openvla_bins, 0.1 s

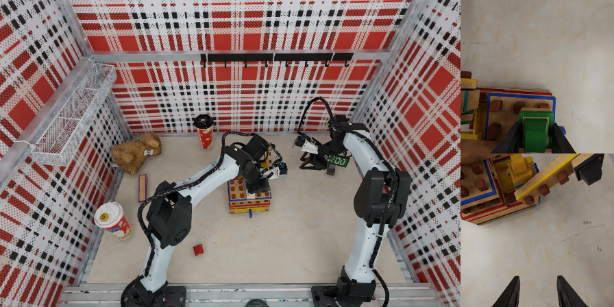R 288 38 928, -55 41 73, 26 -75 62, 39. L 125 123 863, 49 49 72, 11 79 -61, 31. Camera 899, -1 -64 -77

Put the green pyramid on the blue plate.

128 128 128 128 128 128 104 128 128 128 128 129 128 50
